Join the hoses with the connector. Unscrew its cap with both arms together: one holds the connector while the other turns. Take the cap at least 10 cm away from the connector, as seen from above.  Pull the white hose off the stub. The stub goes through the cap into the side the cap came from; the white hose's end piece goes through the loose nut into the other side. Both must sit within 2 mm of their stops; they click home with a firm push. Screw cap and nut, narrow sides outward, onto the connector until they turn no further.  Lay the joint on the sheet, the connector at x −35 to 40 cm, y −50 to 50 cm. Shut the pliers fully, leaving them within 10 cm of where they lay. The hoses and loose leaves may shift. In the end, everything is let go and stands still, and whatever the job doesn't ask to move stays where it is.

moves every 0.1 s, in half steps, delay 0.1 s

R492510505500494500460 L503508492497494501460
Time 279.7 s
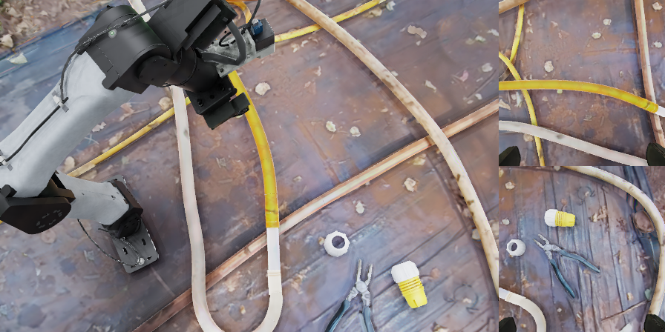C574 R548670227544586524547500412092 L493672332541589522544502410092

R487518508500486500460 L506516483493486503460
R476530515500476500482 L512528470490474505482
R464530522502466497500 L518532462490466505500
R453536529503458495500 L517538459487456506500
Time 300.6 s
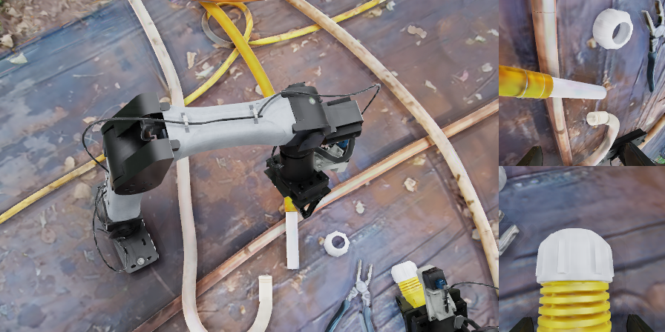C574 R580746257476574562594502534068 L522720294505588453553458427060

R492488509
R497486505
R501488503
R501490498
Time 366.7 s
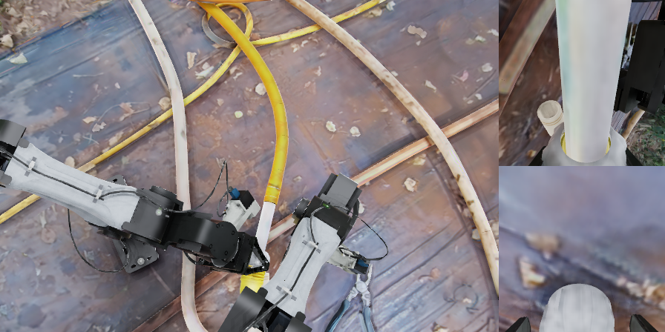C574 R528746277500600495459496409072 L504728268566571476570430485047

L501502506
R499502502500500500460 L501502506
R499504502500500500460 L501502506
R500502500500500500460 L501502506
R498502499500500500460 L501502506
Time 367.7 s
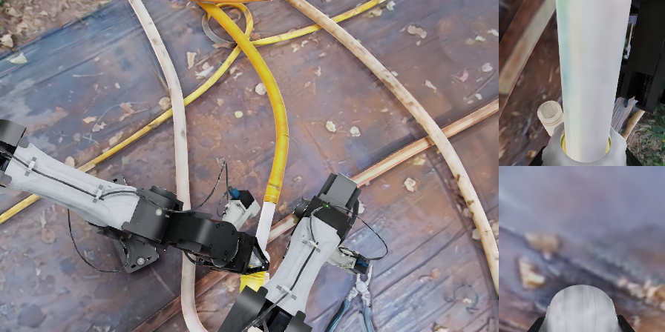C574 R528746277500600494459495409047 L504728268566571476570430485047

R520400491506494494490 L501502506
R530400512515494488490 L501502506
R538404511518484483490 L499502504
R540416497514474483490 L499502504
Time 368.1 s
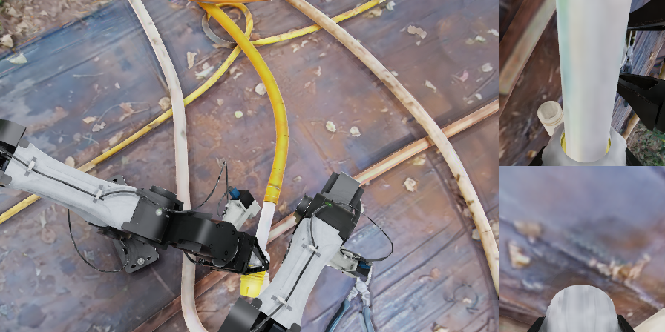C574 R527738274498600491463491408047 L504728268566571476570430485047

R544426488510462478490 L506502506
R549430487509454475490 L509500508499498502490
R549436484510450473490 L512500510
R546444477507448474490 L517498511497498501490
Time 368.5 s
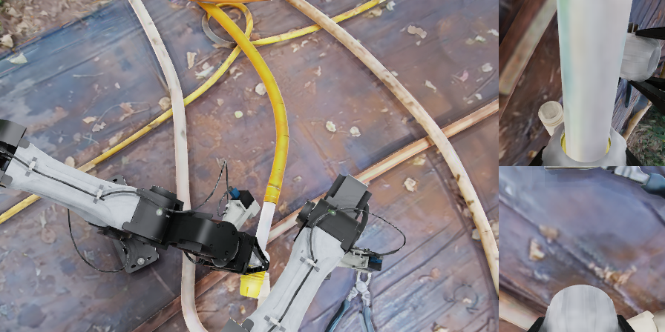C574 R531731272505600495480496402047 L504729268566571475570430485047

R542452472505446474490 L522492514497498501490
R538454470502446475490 L526488515496496499490
R537454469499446476490 L531484518496494499490
R536454471500446474490 L533482519494494498490
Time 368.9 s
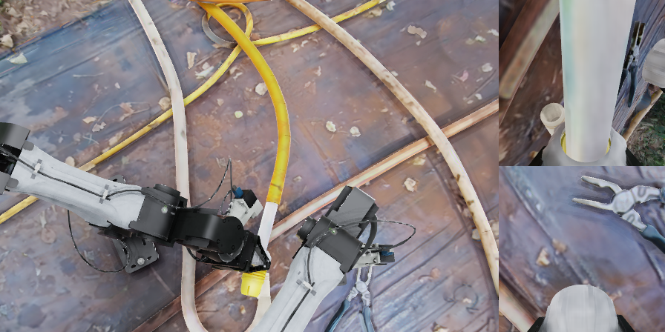C574 R536727270515599500506500400047 L504729268563572473572432486047

R537454472502446475490 L536480521494494498490
R536454471502444475490 L538482522494494498490
R536454471499444476490 L541480524494492498490
R533454471499444476490 L543482526493492500490
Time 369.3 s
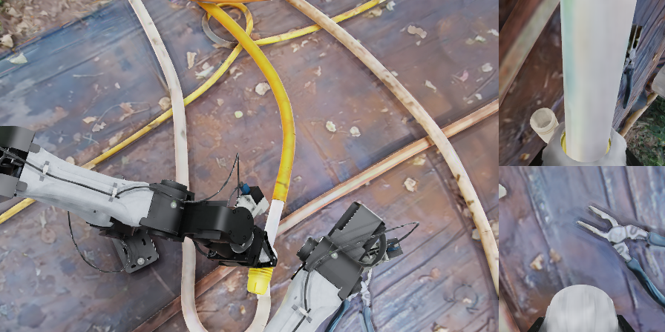C574 R540724266524597507532499405047 L508729269562572470573433489047

R533456471499444476490 L544480528493492500490
R530456472501444477490 L545480529493492500490
R526456474503442478490 L545480529493492500490
R524456478504442479490 L546482532492492502490
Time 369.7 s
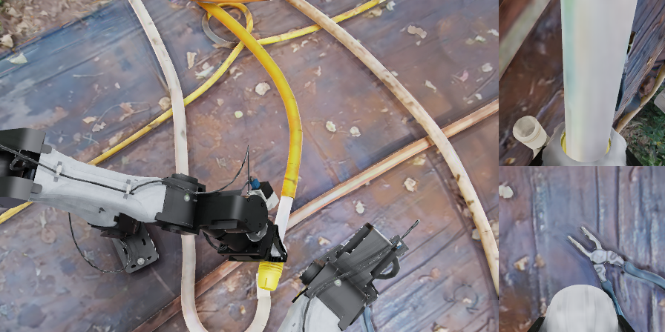C574 R546720262532594514555493417047 L512727271561572467575434493047

R522456481504440479490 L546484532492492502490
R521456483504440479490 L545484534492492502490
R519456486504440479490 L542486534491492503490
R519456486504440479490 L542486534491492503490
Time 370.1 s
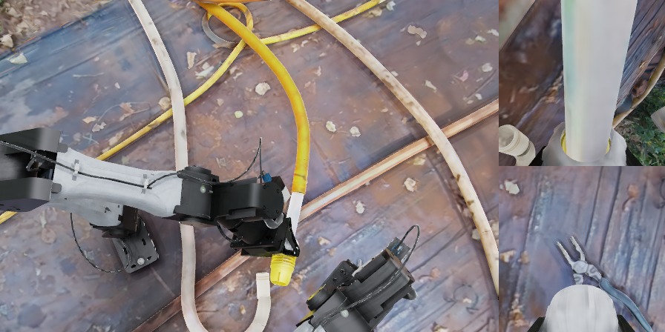C574 R550717258535591522574487434047 L518725273560571463576435497047

R518456488504438479490 L544486536492490505490
R515456488507438478490 L543488537492490505490
R507456493507438478490 L544488538492490502490
R498456499508438477490 L543488537491490503490
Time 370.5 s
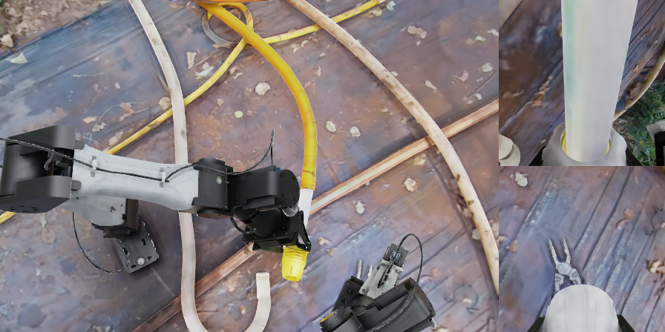C574 R554714254535588531588481456047 L523724275558571460578437501047

R482460505508436477490 L542490539492492505490
R472462510509438475490 L543488540491492503490
R462464514509438475490 L543488540491490503490
R460464514511440476490 L542490539491490503490
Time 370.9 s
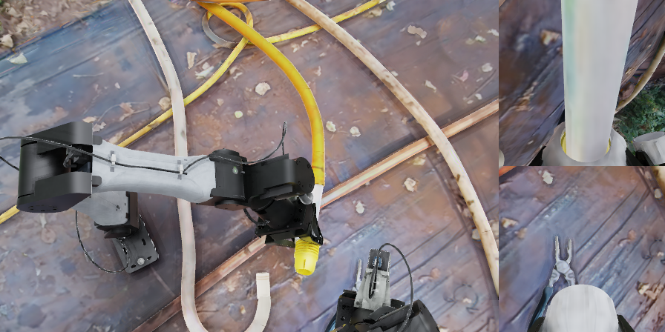C574 R552712253531585541595474483047 L528722277557570457579439505047

R460466514511440476490 L543490540491490503490
R458466513510442478490 L543490540490490505490
R455468514508442477490 L542490542490490505490
R454468513510442478490 L542488542488490504490
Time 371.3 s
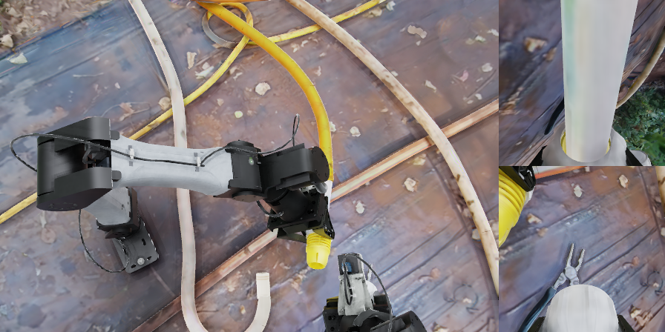C574 R546710254526582551593465509047 L533721280556569455580441508047

R454470513510442478490 L540490541488490504490
R454470513510442478490 L540490541487490506490
R465472510509458482490 L530494534490492505490
R468472508511462483490 L523496531492492502490
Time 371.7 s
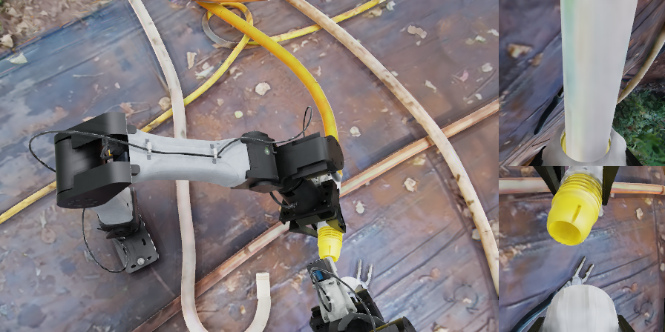C574 R540709255518580557584457533047 L538720282555569452582443512047

R468474508510464485490 L514498526494492501490
R468474508511466486490 L511498526494492501490
R478474507509476489490 L511498526496492502490
R480480509510480492490 L511498526496492502490
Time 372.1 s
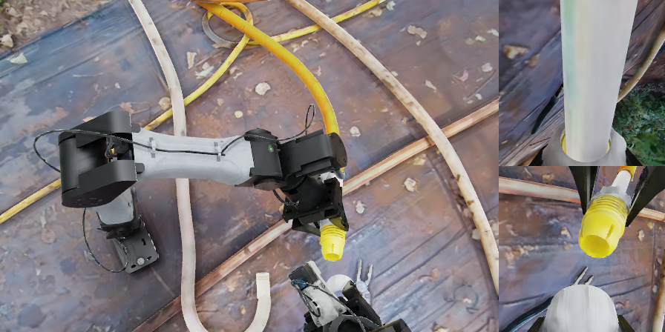C574 R537708256513579560575452546047 L539720283554569452582444512047

R482484512510482492490 L513498525494492501490
R480486516510482492490 L513498525494492501490
R482488517510482492490 L513500525496492502490
R486484515510486495490 L510500525496492502490
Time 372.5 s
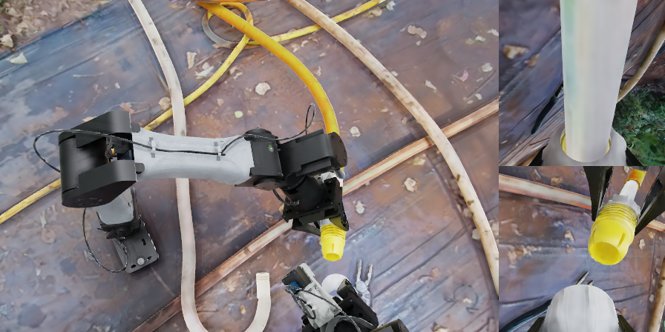C574 R535709257511578561570450551047 L539720283554569452582444512047

R488482511509490497490 L513500525496492502490
R489480510508492498490 L513498525494492501490
R489482510508494498490 L513498525494492501490
R491480511510494499490 L513498525496492502490
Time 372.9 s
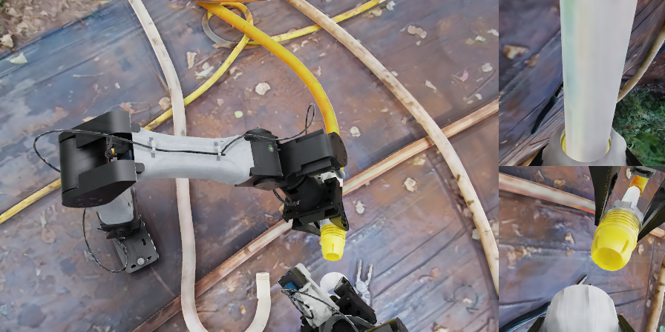C574 R535709257510578562567449554047 L539720283554569452582444513047

R490482508510496499490 L510500525496492502490
R493482507508496498490 L513498525494492501490
R495484504506498499490 L513500525494492501490
R498490503 L511500524496494502490
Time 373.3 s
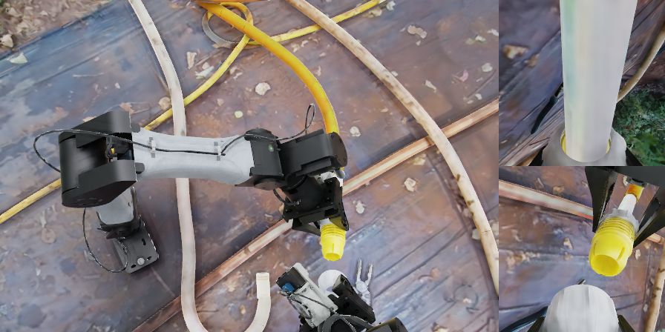C574 R534708258509576564566447553047 L539720283554569452582444513047

R500494500 L510500525496494502490
R500496500 L513500525496494502490
R501496498 L513498525496494499490
L513498525496494499490
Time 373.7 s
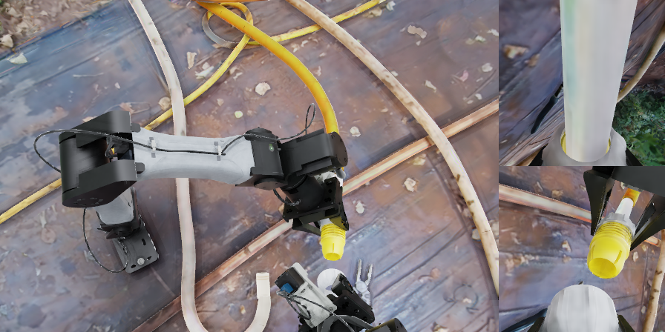C574 R534707258509575565566447553047 L539720283554569452582444513047

L511500524496494502490
L511500524496494502490
L511500524496494499490
L513498525496494499490
L511500524496494502490
L509500523497494501490
L511500524496494499490
L511500524496494499490
L509500523496494502490
L509500523496494502490
L511500524496494499490
L511498524496494499490
R502496508 L509500523497494501490
R504496517501502498490 L509500523497494501490
R503496525499504497490 L509500523497494501490
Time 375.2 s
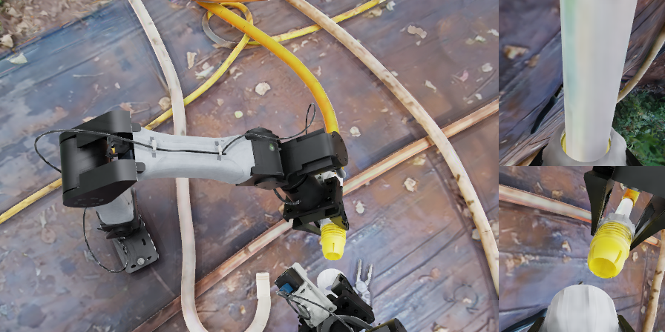C574 R533707259508575565566446553047 L539720283554569452582444513046

R504498531499506497490 L509500523496494502490
R506500530499508497490 L509500523496494499490
R508500529498508499490 L511500524496494499490
R508506524497508501490 L509500523496494502490
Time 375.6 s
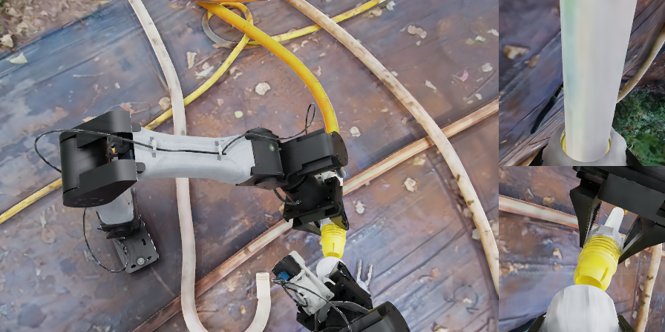C574 R533706264511574566564444553047 L539720283554569452582444513046

R509510523497508501490 L509500523496494502490
R511518519496506502490 L509500523496494499490
R510522518495506504490 L511500524496494499490
R508524513495506504490 L509500523496494502490
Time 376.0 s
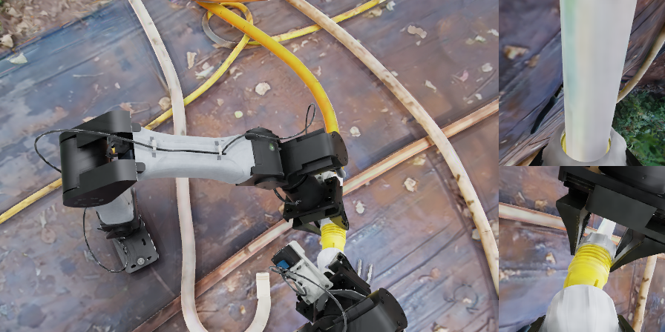C574 R534706267512574566564443552047 L539720283554569452582444513046

R508520510 L509500523496494502490
R507522504 L509500523496494499490
R503526502 L512498522496494499490
R502530501503502502490 L509500523496494502490
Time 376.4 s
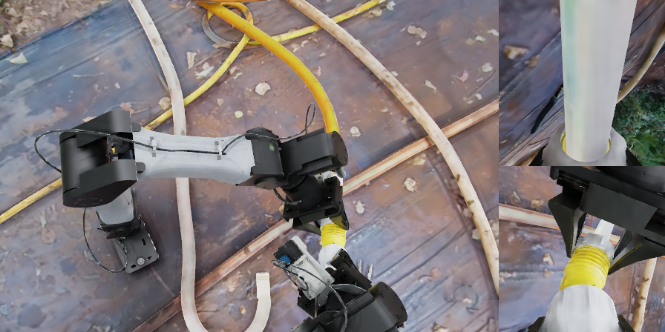C574 R535706269513574566564443551047 L539720283554569452582444513046

R498534499511502502490 L509500523496494502490
R492542495518502505490 L509500523496494499490
R487536494528502504490 L512498522496494499490
R491528499537502502490 L509500520494494501490
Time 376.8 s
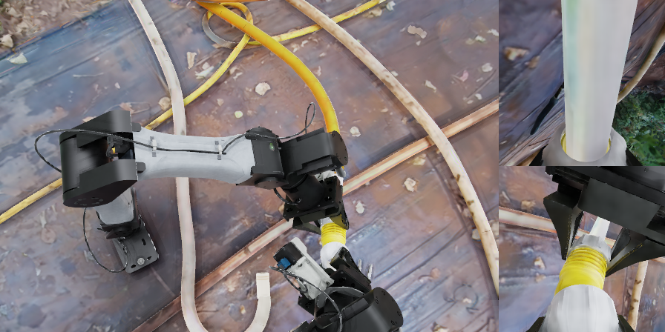C574 R535708270516567573561436546047 L539720283555569452582444513046

R492526502538502503490 L508500517494496501490
R491526506536500507490 L506500513494496501490
R491522511531500508490 L502504511493498503490
R491516506520500510490 L501506510493498503490
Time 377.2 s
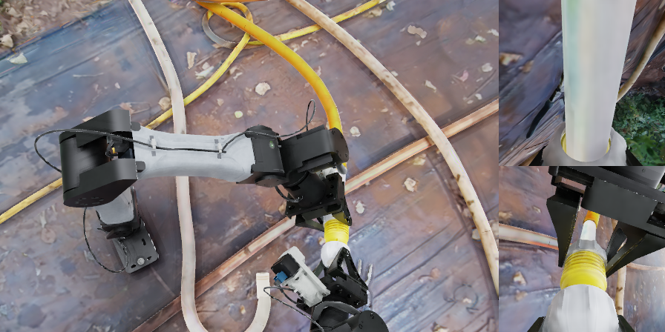C574 R536710271520549585557424530047 L541719285556568454581443514046

R490516508511500512490 L499504504492500502490
R492518512507498512490 L500502500491502503490
R495520516503498509490 L499500494489504502490
R497520515502500508490 L498498492489504502490
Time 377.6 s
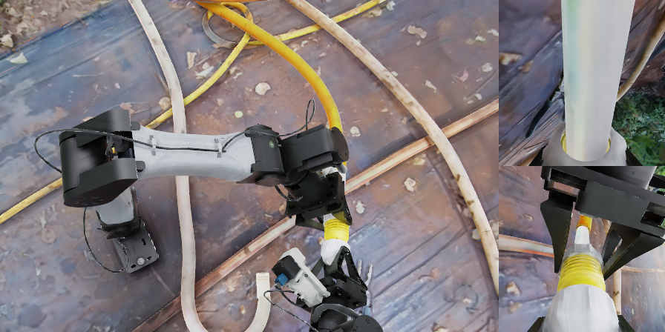C574 R536710272519543588559423525047 L541719285557568453581443514046

R496520509500500507490 L498498492489504502490
R496518507498502506490 L499498490489504502490
R497518505 L499498490489504502490
R498516503 L500498493490504501490
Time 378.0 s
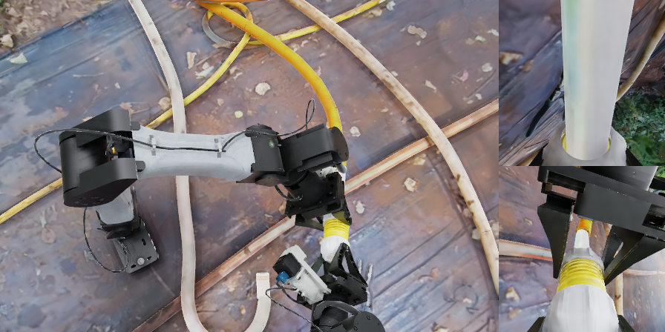C574 R536711273518542589560424525047 L540719285556568453581443514046

R498516503 L500498493490504501490
R498516503 L500498493490504501490
R496516502 L501498491490504501490
R497516501 L499498490490504501490
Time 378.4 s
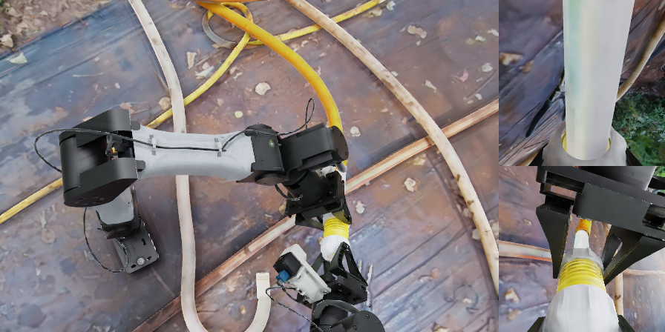C574 R536711274518542589560424524047 L540719285556568453581443515046

R497516501 L499496490490504501490
R497516501 L499496490490504501490
R497516501507516538506 L499496490490504501490
R497516501513532573500 L500496488490504501490
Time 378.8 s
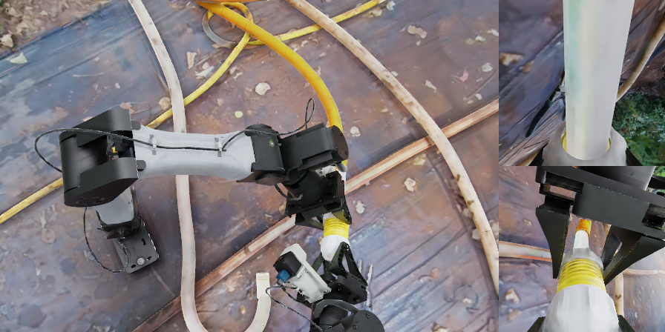C574 R536711274518542589561425523047 L540719285556568453581443515046

R496516499519546603500 L500498488490504501490
R497516498522552617500 L500496488490504501490
R497512498526558629500 L501498491493504500490
R498512496526558629500 L503498495
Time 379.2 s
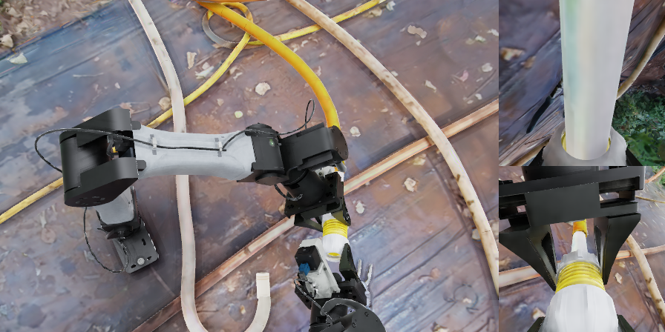C574 R536711275518542589590456503047 L540719284555567451582444515046

R499510494525560631500 L504498498
R498510492525560631500 L504500501
R498510492526560629500 L504500501
R499508494526560629500 L504498501
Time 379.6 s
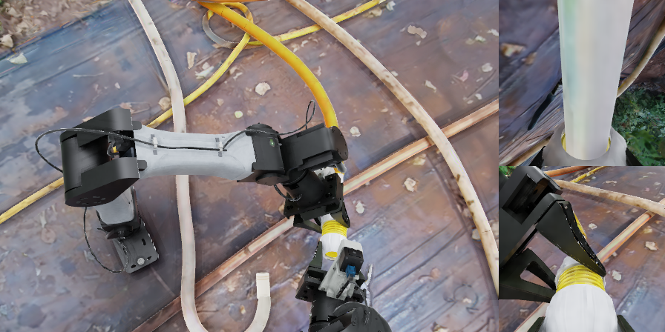C574 R537711275518542589595516473047 L539719284554567449582445515046

R497508493526560629500 L504498501
R497508493527560632500 L505496503
R497508493527560632500 L505496503
R497506493527560632500 L505496503
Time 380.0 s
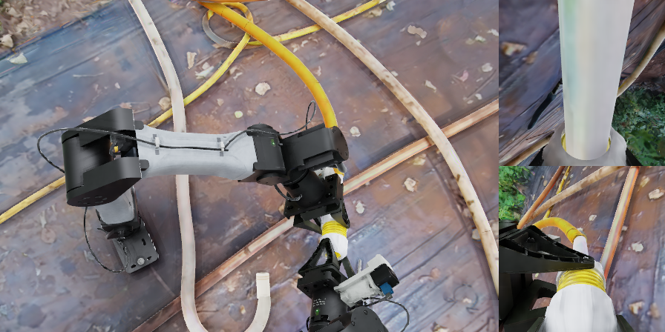C574 R537712275520542589558568455047 L540719283554567449583446516046

R494506494529560636500 L503494502
R500500500500500500500 L505492503
R500500500500500500500 L505492503
R498500499498494492500 L502492504
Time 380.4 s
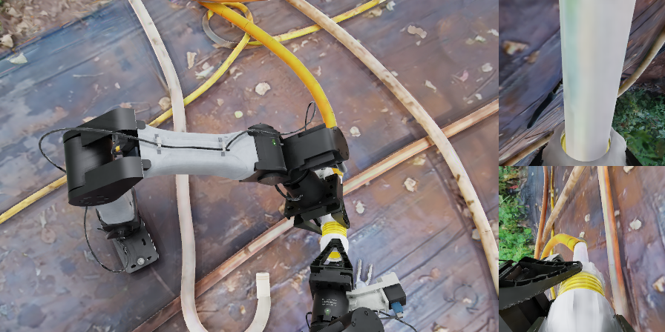C574 R539712274522543588523585453048 L540720283553567448583447517046

L502494504
L502494504
R497500501494488480490 L502498508506498499490
R497502501488478456490 L503500514506496499490
R497500501484468437490 L504502519507494500490
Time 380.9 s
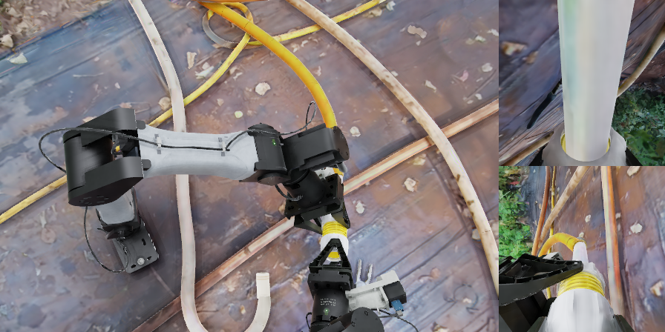C574 R539712274522542588529583453047 L540719283554567448583446516046

R498502499485472442490 L504504519507494500490
R498502499488480459490 L504504519507494500490
R498504499494488477490 L504504519507494500490
R499504497494494487490 L502504518507494500490
